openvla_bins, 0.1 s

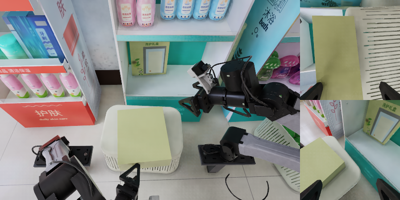R 135 -22 620, -66 -8 75, 62 -63 47, 91. L -47 262 641, 38 -60 70, -10 73 68, 92. Camera 724, 2 -59 -81

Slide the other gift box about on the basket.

128 127 127 130 128 128 255 131 122 132 128 128 128 255
